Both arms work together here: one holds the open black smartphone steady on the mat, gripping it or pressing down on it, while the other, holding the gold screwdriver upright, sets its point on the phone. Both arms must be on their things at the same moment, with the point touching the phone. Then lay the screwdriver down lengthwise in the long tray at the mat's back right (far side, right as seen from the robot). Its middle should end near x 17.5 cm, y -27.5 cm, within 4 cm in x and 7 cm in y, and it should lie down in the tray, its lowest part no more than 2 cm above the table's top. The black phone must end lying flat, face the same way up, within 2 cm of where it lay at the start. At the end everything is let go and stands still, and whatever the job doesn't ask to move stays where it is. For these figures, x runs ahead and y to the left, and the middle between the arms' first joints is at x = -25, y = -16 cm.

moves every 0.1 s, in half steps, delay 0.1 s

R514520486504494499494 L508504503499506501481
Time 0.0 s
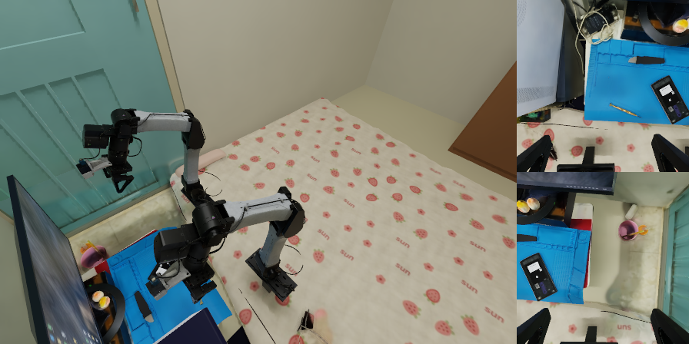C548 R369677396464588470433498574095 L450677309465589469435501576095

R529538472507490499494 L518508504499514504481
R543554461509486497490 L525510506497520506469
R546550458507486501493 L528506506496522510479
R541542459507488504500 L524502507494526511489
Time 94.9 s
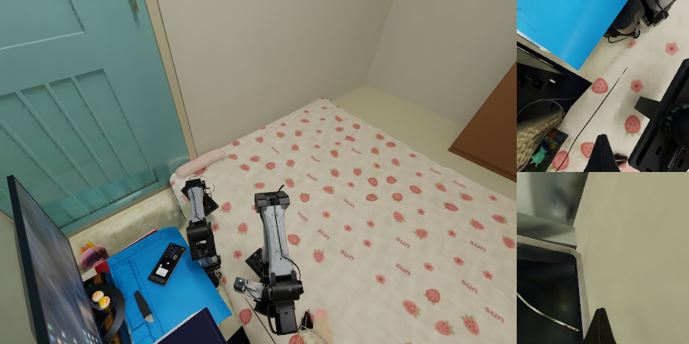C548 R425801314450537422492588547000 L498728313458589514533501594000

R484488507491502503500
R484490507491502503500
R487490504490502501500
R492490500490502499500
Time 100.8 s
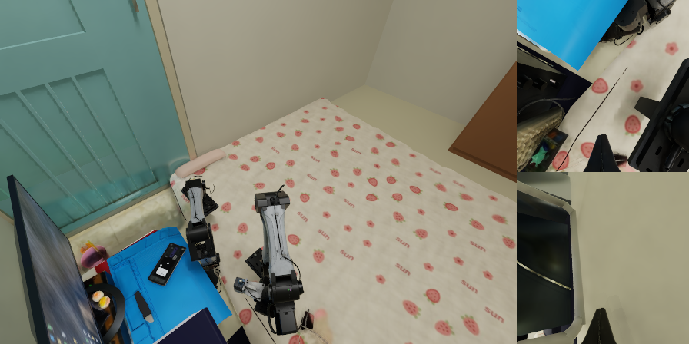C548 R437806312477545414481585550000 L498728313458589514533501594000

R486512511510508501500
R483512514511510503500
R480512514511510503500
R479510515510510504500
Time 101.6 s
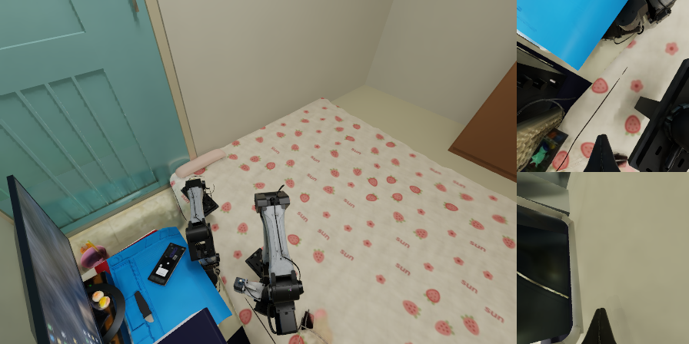C548 R433805314470545416483584551000 L498728313458589514533501594000

R477510517510512504500
R477510517510510504500
R479510518510510504500
R479510518510510504500
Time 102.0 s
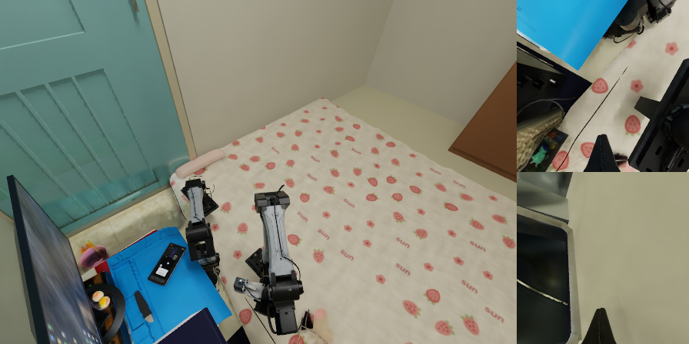C548 R431805315466544417484584552000 L498728313458589514533501594000

R479510518510510504500
R479510518510510504500
R479512518511510503500
R479512518511510503500
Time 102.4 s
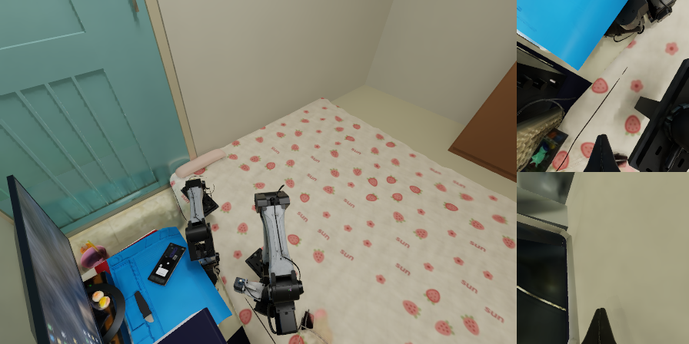C548 R429805316462544419484584553000 L498728313458589514533501594000

R477512520511510503500
R477512520511510506500
R476512521511510506500
R476512521513510504500
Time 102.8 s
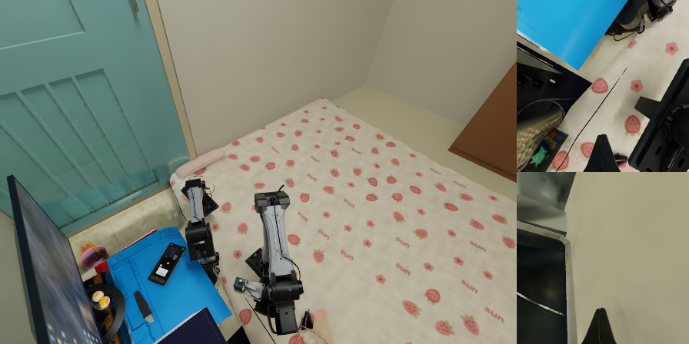C548 R427805317459544420485583553000 L498728313458589514533501594000

R477512522511508503500
R477512522511508503500
R476512521510510504500
R476512521510510504500
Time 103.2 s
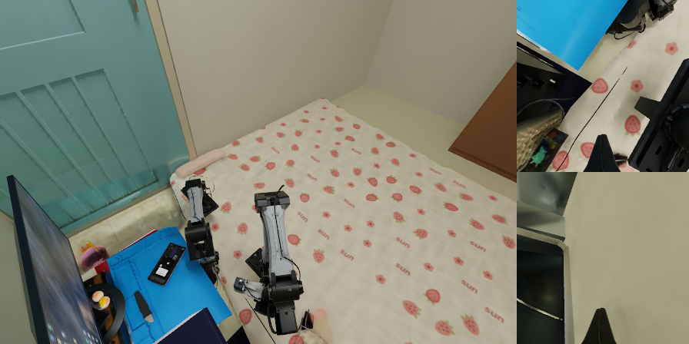C548 R425805319456544422485583554000 L498728313458589514533501594000

R476512521510510504500
R476512521510510504500
R474512522510508504500
R474512522508508503500
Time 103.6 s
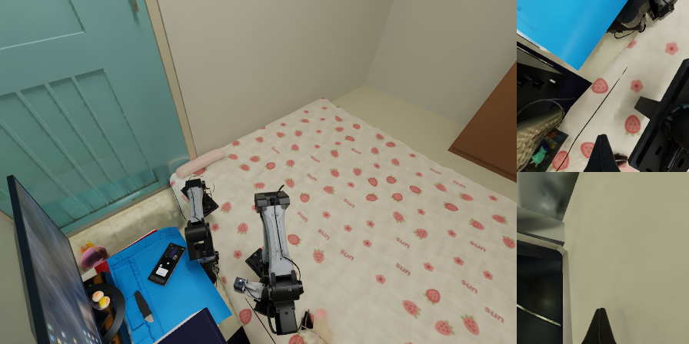C548 R424805320453543423486582555000 L498728313458589514533501594000

R470512527510510504500
R467510527508510503500
R466508528508512506500
R464510532508512506500
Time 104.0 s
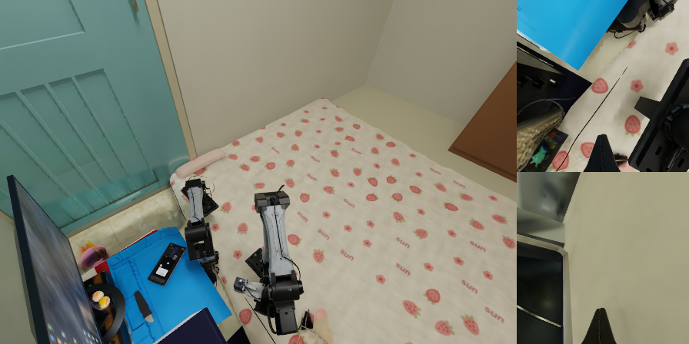C548 R423804320452543423486582555000 L498728313458589514533501594000

R463510534510512504500
R462512535510512504500
R462514538510512504500
R460516539511512503500
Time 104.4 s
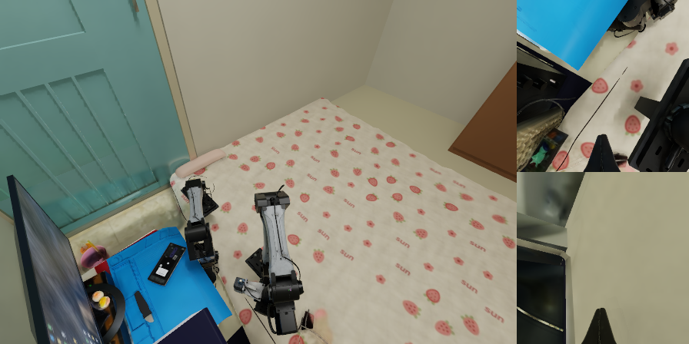C548 R422803320450541424486583553000 L498728313458589514533501594000

R460518542511512503500
R459522546511512503500
R457522548513512502500
R461526546514510503500
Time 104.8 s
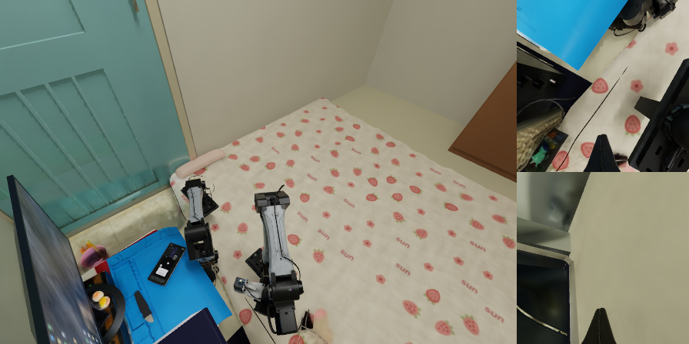C548 R421801321448538424487585552000 L498728313458589514533501594000

R461528546516508502500
R463528545516508502500
R461528546516508502500
R461528546516508502500
R461528546516508502500
R461528546516508502500
R463528545516508502500
R467526541514508503500
R470522535513508504500
R470522535513508504500
R473520532511508503500
R476518527510506504500
R477518525510506504500
R480516522508506503500
R484514518508504503500
R486514517507504504500
R487512513506504503500
R491510508506502503500
R493510507506502503500
R496510504
R500508500503500503500
R501508499
R504508496503498503500
R507508493
R509508492501498501500
R511506489500496500500
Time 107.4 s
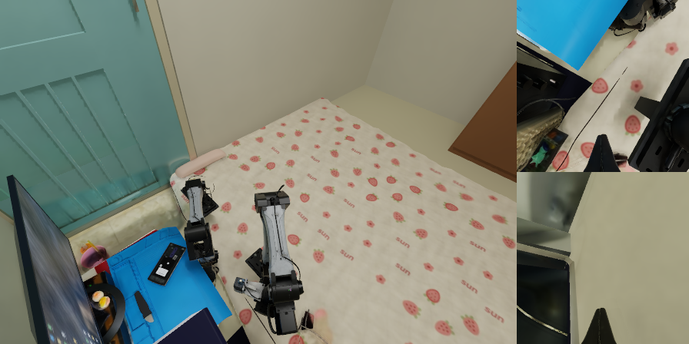C548 R420801321448538424487585552000 L498728313458589514533501594000

R516506485500494500500
R517506483500494500500
R521504479499492499500
R526504475497490497500
R526504475497490497500
R530504471497488497500
R534504466496486496500
R534502466496486496500
R537502464494484494500
R538500462494484494500
R538498462493486496500
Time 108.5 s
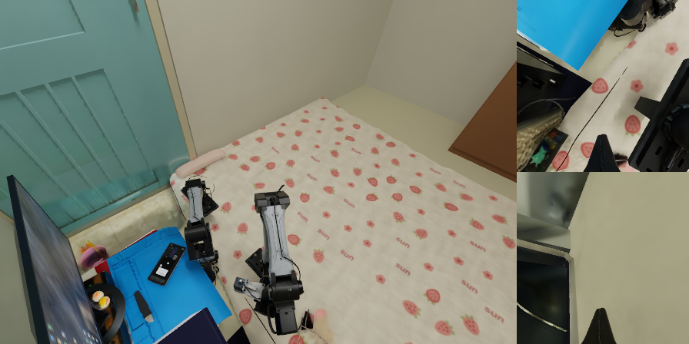C548 R422802320450539423486584552000 L498728313458589514533501594000

R539498459492486494500
R540496458492484494500
R539496459492484494500
R536494462492486494500
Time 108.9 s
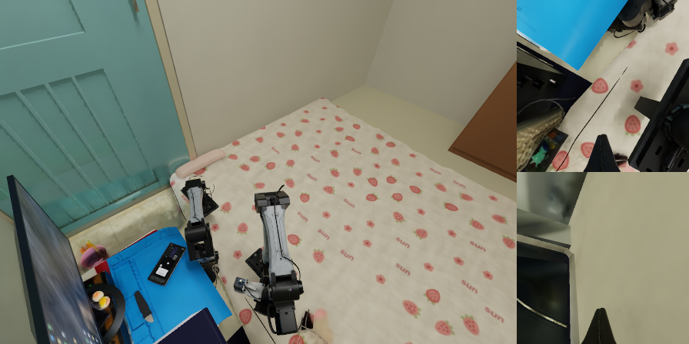C548 R423802319452540421485584551000 L498728313458589514533501594000

R533492465492488494500
R530492465492490497500
R529492466492492497500
R529492466492492497500
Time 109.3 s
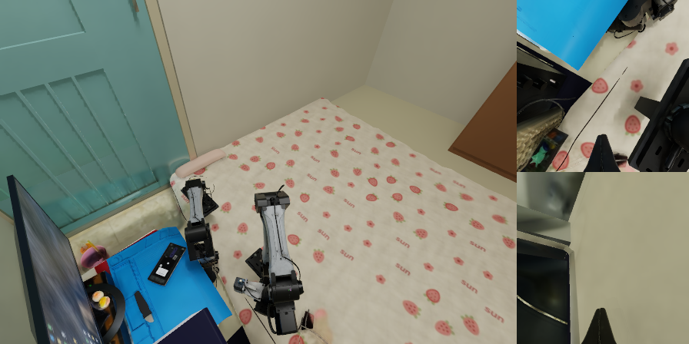C548 R424803319454540421485584551000 L498728313458589514533501594000

R529492466492492497500
R527492468492492497500
R527492468492492497500
R529494469493492496500
R529498469496492493500
R530502471497492491500
R530502471497492491500
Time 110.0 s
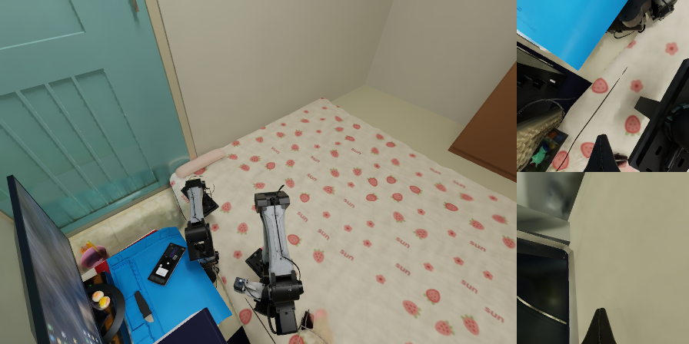C548 R424803319454541421485584552000 L498728313458589514533501594000

R531502469497494489500
R531504472500494489500
R530508473500494489500
R528508475503494489500
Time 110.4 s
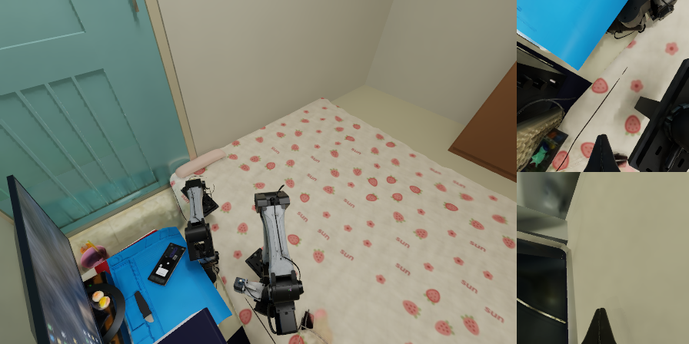C548 R425804319455542421487584552000 L498728313458589514533501594000

R528506475503494492500
R527504476503494494500
R526502475503494494500
R524502476503494497500
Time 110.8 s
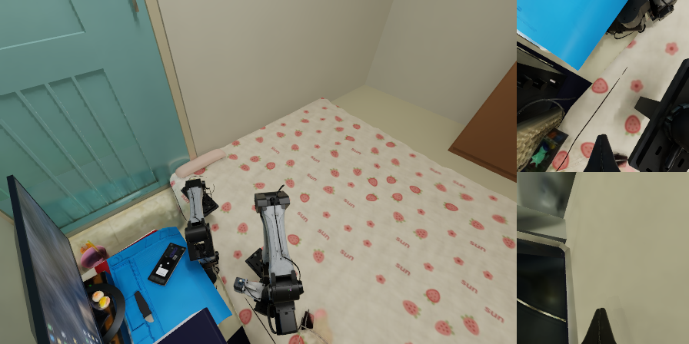C548 R425805319456543421489585552000 L498728313458589514533501594000

R524502476503494497500
R524502476503494497500
R524502476503494497500
R524502476503494497500
R520500480503496497500
R517500483503498497500
R511496486500500497500
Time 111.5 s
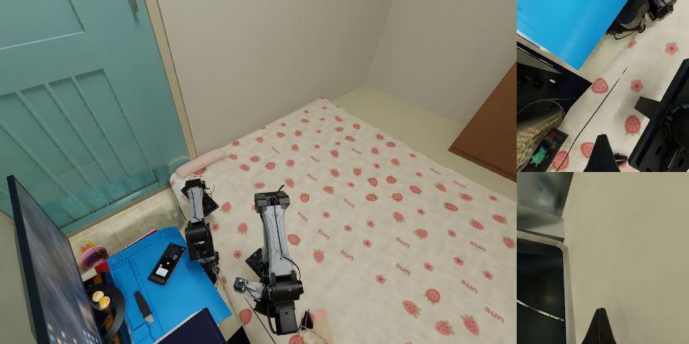C548 R425806319457544421489584553000 L498728313458589514533501594000

R507494490500502497500
R504494493500504497500
R500494497
R497492500501506499500
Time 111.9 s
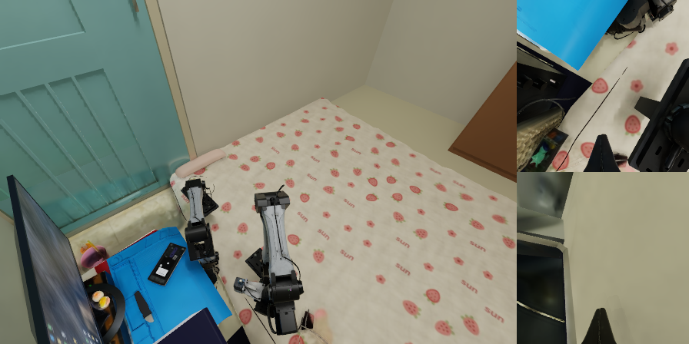C548 R425806319456544422491584553000 L498728313458589514533501594000

R494492503501508499500
R494494506504508499500
R493496510507510499500
R493498513508512500500
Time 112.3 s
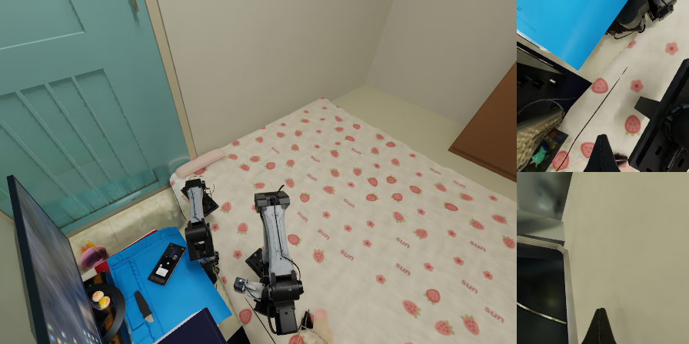C548 R425805319456544422493585552000 L498728313458589514533501594000

R493496513508514500500
R494498514510512499500
R500500500500500500500
hold
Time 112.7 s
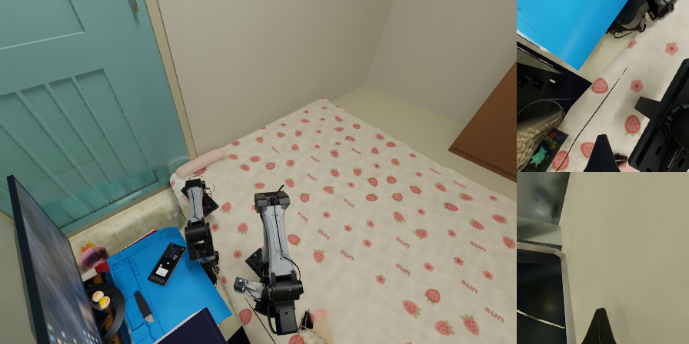C548 R424806320453545424496585553000 L498728313458589514533501594000

R503498500
R504500501
R507500501
R507500501
R510500501
R511500503
R514500503
R516500504
R516500504
R516500504
R516496504
R517494503
R516490502
R516488502499498504500
R516484499
R516480496
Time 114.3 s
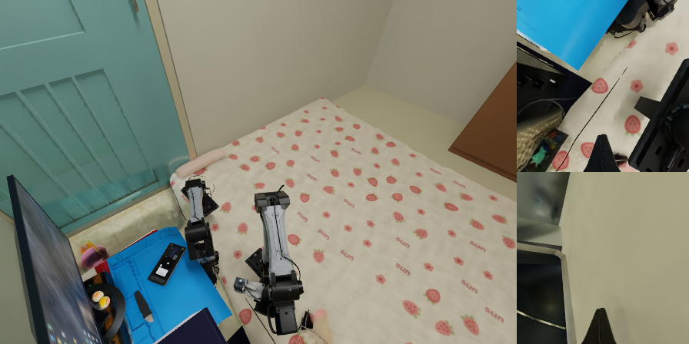C548 R423806320453545424496585553000 L498728313458589514533501594000

R518482496
R520482494
R520482494
R520482494
R520482494499496504500
R521482493499496504500
R521482493499496504500
R521482493499494504500
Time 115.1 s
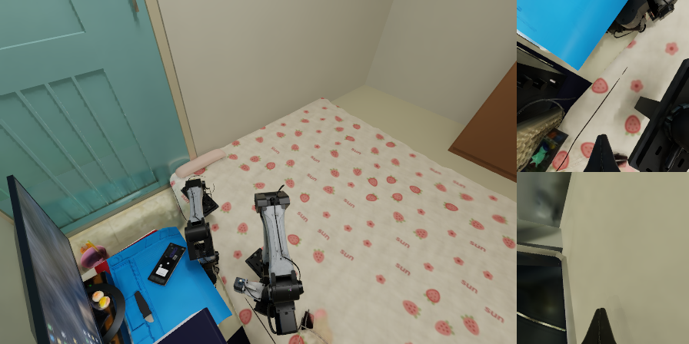C548 R423805321452545425496585553000 L498728313458589514533501594000

R521484496500494503500
R520484494
R521484493
R521482493
R521484493
R518478493497498503500
R516472493496500504500
R511470494493504504500
R511468494491506503500
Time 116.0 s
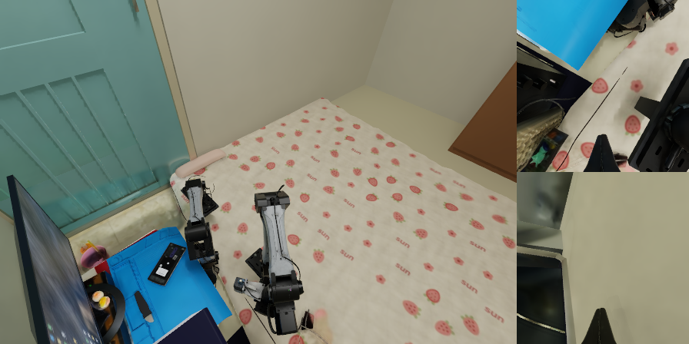C548 R422805321450544426496585553000 L498728313458589514533501594000

R514474497492508497500
R516480502492510494500
R520484503493510490500
R523488503493510490500
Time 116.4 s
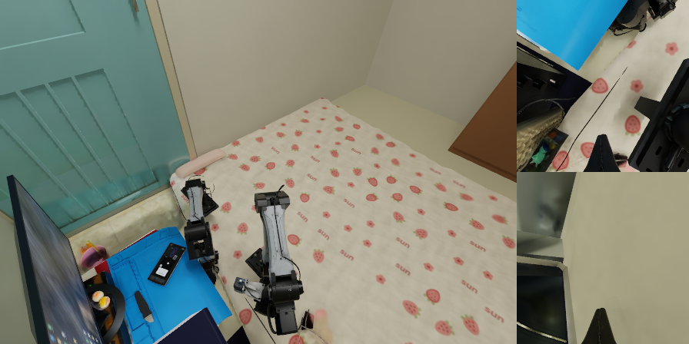C548 R420804323446543428499585552000 L498728313458589514533501594000

R524492504496508490500
R527494504496508490500
R525494506499506493500
R525494509501506496500
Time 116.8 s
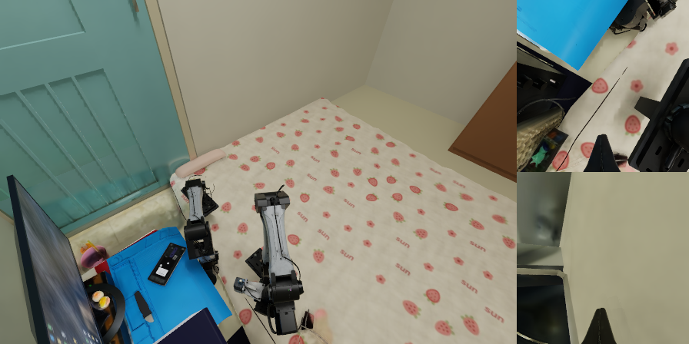C548 R418804324442545431507586550000 L498728313458589514533501594000

R525494509503506497500
R524492510
R525492509503502500500
R527492507504502501500
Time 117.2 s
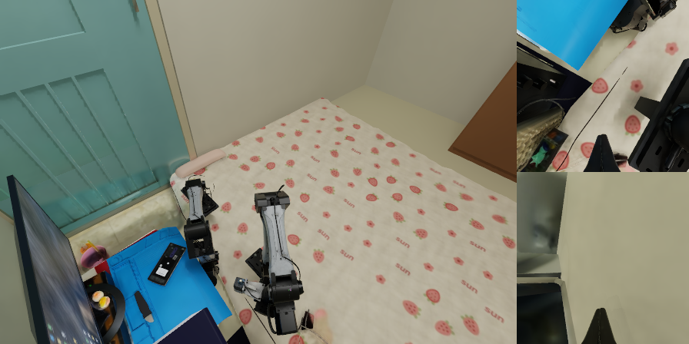C548 R417805326439546435511586550000 L498728313458589514533501594000

R528490506506502503500
R528492509508500503500
R531490506506498503500
R533490502504496501500
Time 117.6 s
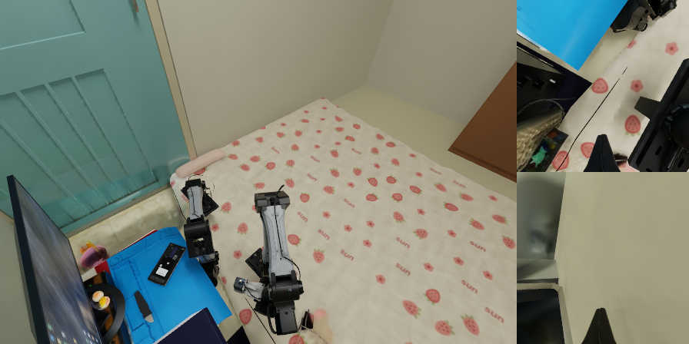C548 R416805328436548439513584552000 L498728313458589514533501594000

R534488497501494501500
R535486493499494501500
R535486490497492500500
R535486490497492500500
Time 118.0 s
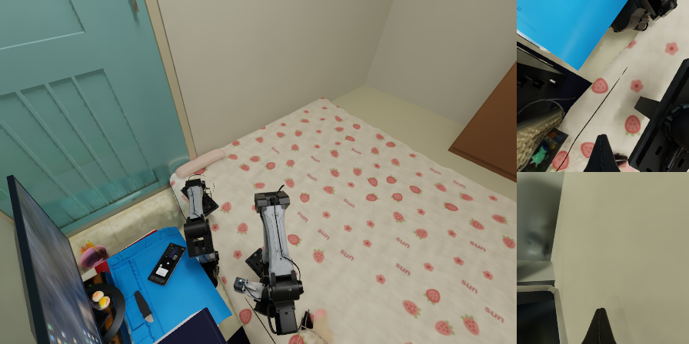C548 R415806329436549441513583554000 L498728313458589514533501594000

R537486489497492500500
R537486489497492500500
R537486489497492500500
R537486489497492500500
R537486489496492499500
R531484489494494500500
R524484490494496500500
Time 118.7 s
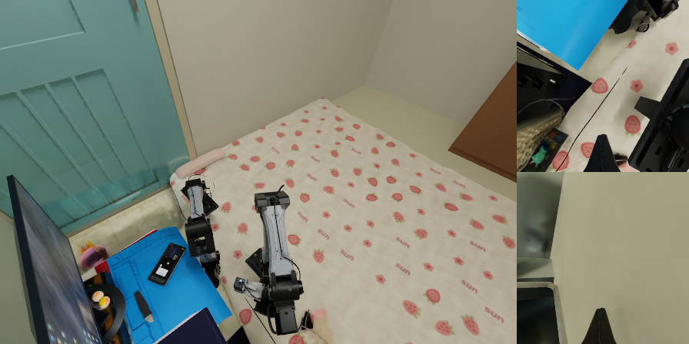C548 R417806329436549440512583555000 L498728313458589514533501594000

R521486490494496500500
R521486490494496500500
R521486490494496500500
R521486490494496500500
R523486489494496500500
R520486489496496499500
R513488490
R506488492
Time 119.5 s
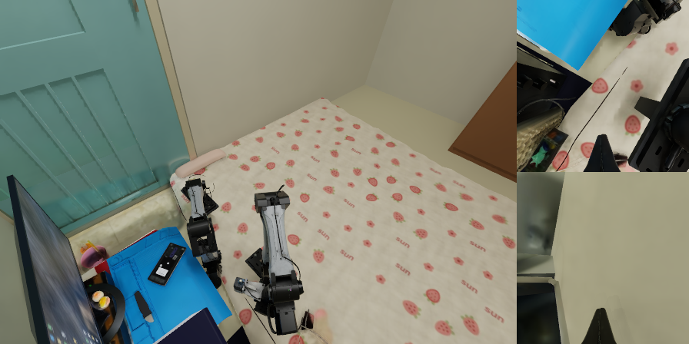C548 R419805329437549439511583555000 L498728313458589514533501594000

R504488490
R506488489
R506490489
R506490489
R504490490500500500500
R503492494503500503500
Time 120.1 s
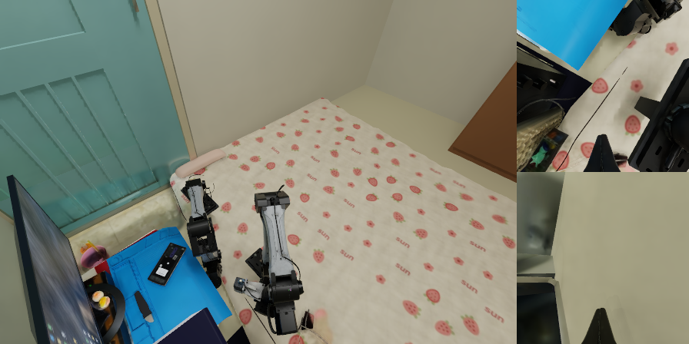C548 R419805329437549439511583555000 L498728313458589514533501594000

R503492497506502503500
R504492499507502504500
R506492500508502506500
R506492500508502506500
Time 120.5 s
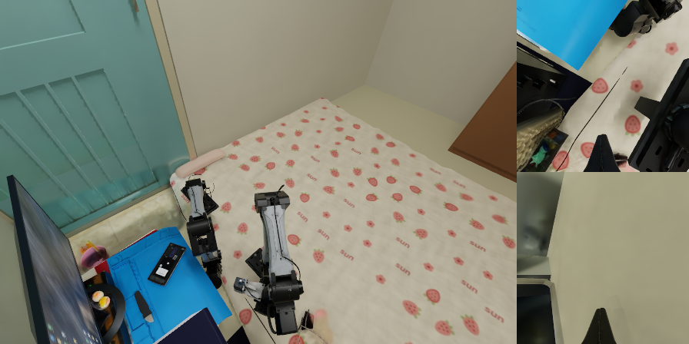C548 R419806331436550442510580559000 L498728313458589514533501594000

R506492500508500506500
R506492500510500504500
R506490500510500504500
R506490500511500506500
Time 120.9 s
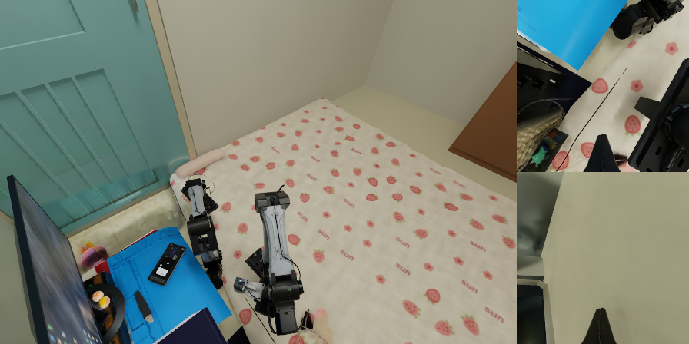C548 R419806333434552446508577563000 L498728313458589514533501594000

R506492503511500506500
R504494504513500507500
R506492506513500507500
R506490503511500509500
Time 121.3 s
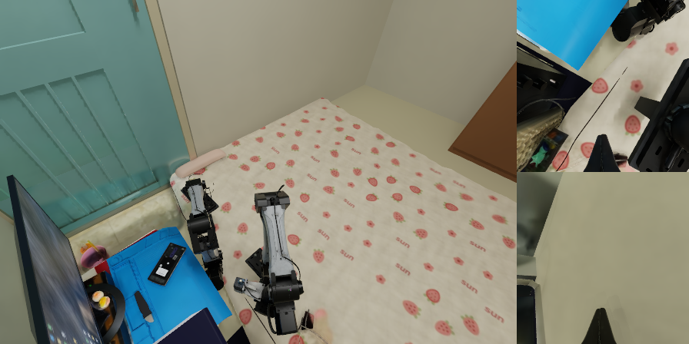C548 R418806335432554450506572569000 L498728313458589514533501594000

R507488501510500507500
R508486500510500507500
R508486503510498507500
R508484503510498507500
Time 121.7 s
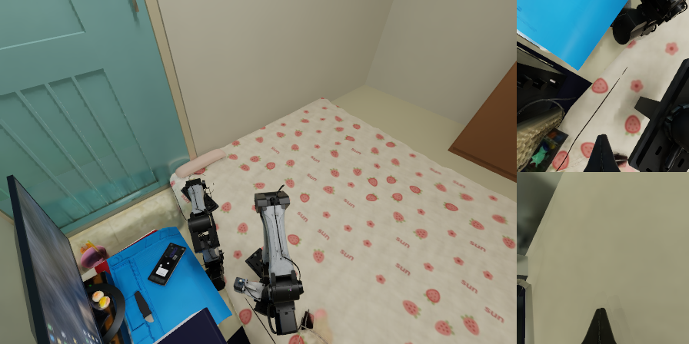C548 R419806337431555453503567574000 L498728313458589514533501594000

R510484504513496507500
R510486507514496509500
R508486509518494510500
R508488509520492511500
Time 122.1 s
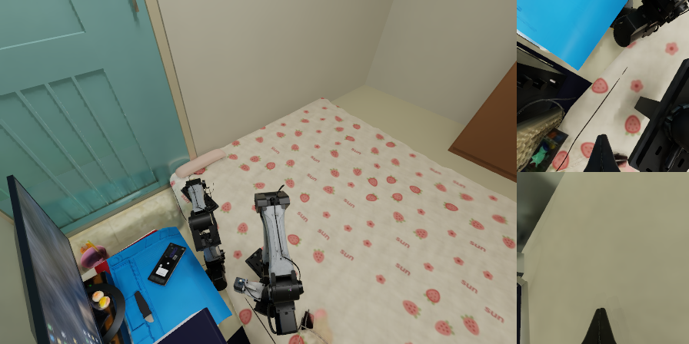C548 R420805338430555455500563577000 L498728313458589514533501594000

R506490506517492509500
R504490501510494507500
R504492499507496504500
R504492496504498504500
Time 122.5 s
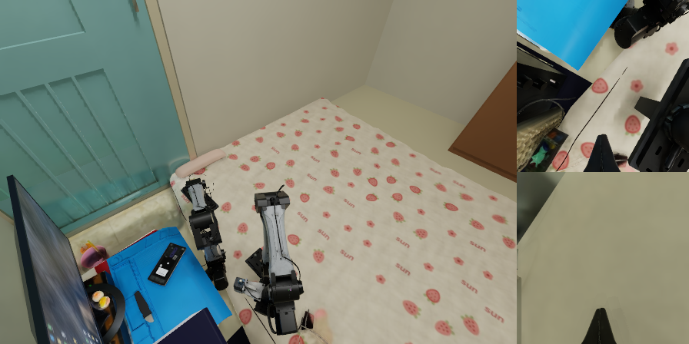C548 R420804339429556457497558581000 L498728313458589514533501594000

R504492496
R506490494
R506490492
R507490490
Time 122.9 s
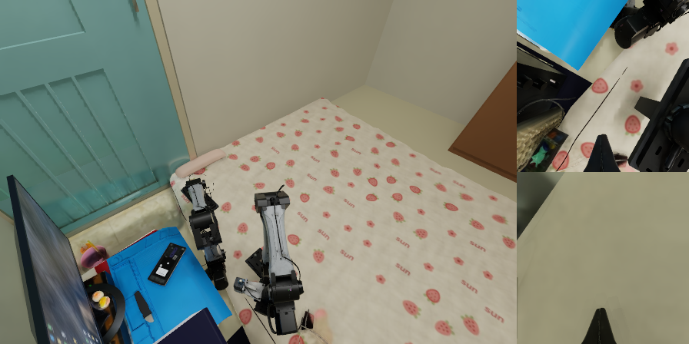C548 R420805340429556458496557582000 L498728313458589514533501594000

R506490489
R506490489
R506490489
R506490489
R506490489
R506490489
R506490489
R506490489
R504490490
R503494494
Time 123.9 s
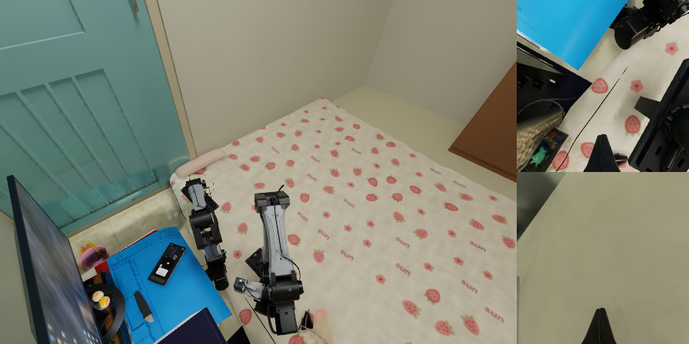C548 R420804339429556457496557582000 L498728313458589514533501594000

hold
hold
hold
R501502501510492504500
R500500503521484510500
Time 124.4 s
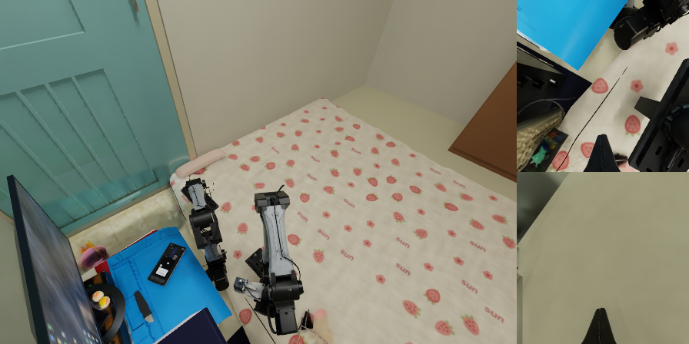C548 R421803339429556457495557582000 L498728313458589514533501594000

R503500503528476514500
R503500503532474516500
R503502506534472514500
R504504507537470514500
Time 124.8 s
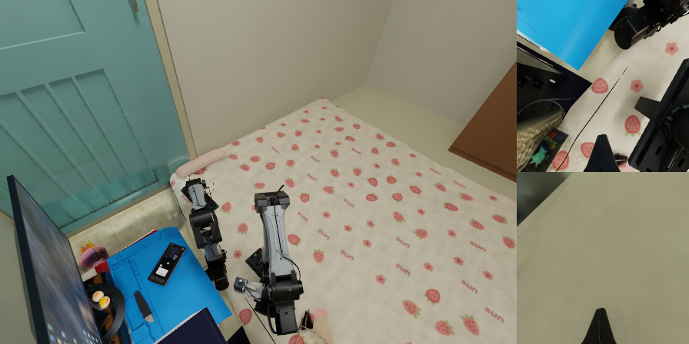C548 R421803339429555457483545588000 L498728313458589514533501594000

R507506507537468512500
R508508503537468509500
R513512502537466506500
R513512502535466505500
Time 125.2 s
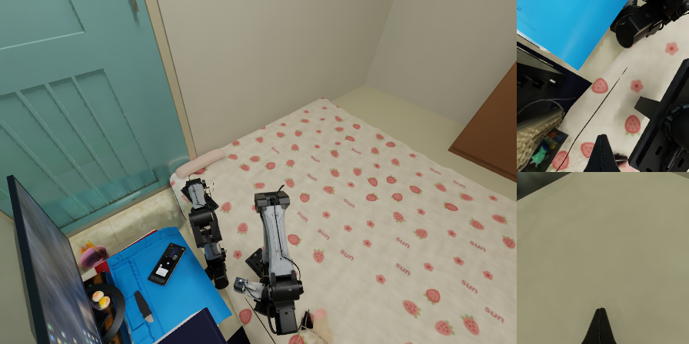C548 R421802340429556458467527591000 L498728313458589514533501594000

R513512502535466505500
R513512502537466506500
R514512500534466506500
R514512503534466506500
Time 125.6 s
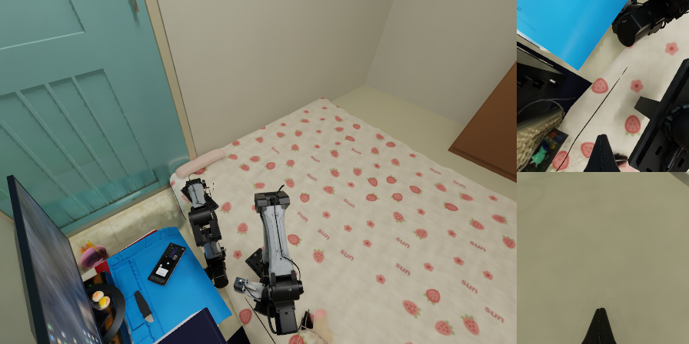C548 R422803340432560457452508587000 L498728313458589514533501594000

R510512504525476503500
R510510501516484499500
R508508500509492494500
R506508500504494493500
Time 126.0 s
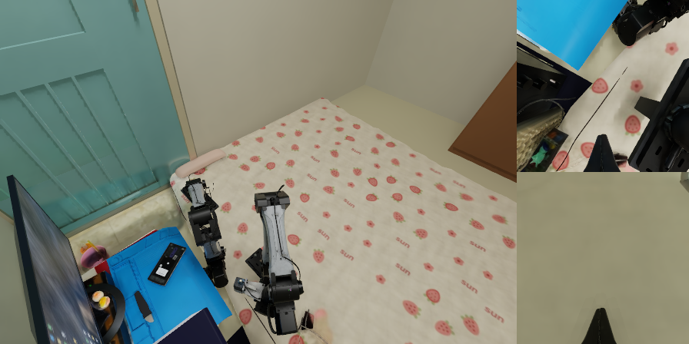C548 R423803340434561457443496582000 L498728313458589514533501594000

R506508500503496492500
R507510501503498492500
R507510501500498492500
R506508500500498492500
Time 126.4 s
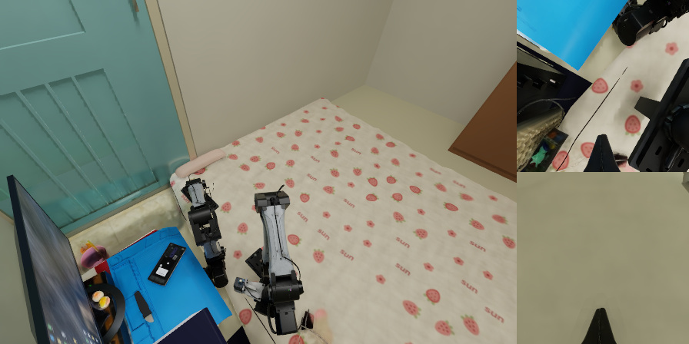C548 R423803340434562457442494581000 L498728313458589514533501594000

R506508500500500492500
R506508500499500490500
R506508500499500490500
R506508500499500490500
R506508500500498492500
R506508500500500492500
R506508500499500490500
R506508500499500490500
R506508500499500490500
R506508500499500490500
R506508500499500490500
R506508500499500490500
R506508500499498490500
R506506500499500493500
R504504499497500494500
R503504497
